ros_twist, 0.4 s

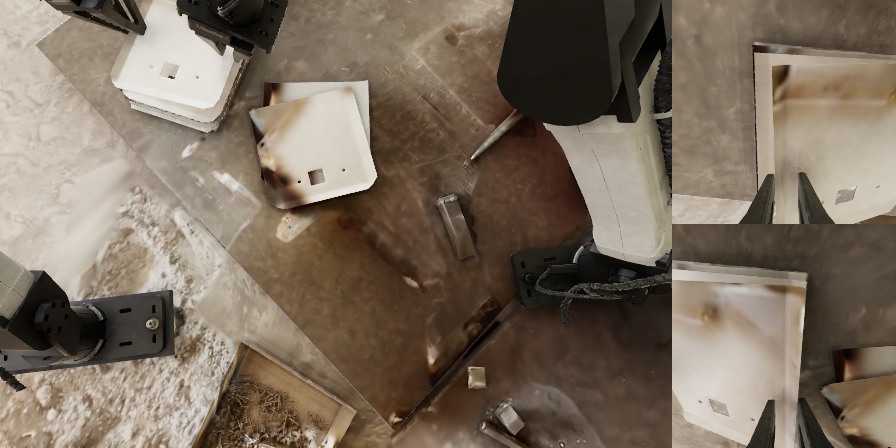R 324 101 79, 10 30 -95, -36 -88 -31, 16. L 378 228 77, -8 -26 -96, -35 -90 27, 17. Camera -10 2 516, 21 -1 -98, -12 -99 -1

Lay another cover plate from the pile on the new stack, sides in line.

right_twist: {linear: {x: 0.012, y: 0.000, z: -0.023}, angular: {x: -0.03, y: 0.03, z: -0.04}}
right_gripper: {position: 0.016}
left_twist: {linear: {x: 0.020, y: 0.008, z: -0.018}, angular: {x: -0.01, y: 0.00, z: -0.05}}
left_gripper: {position: 0.016}
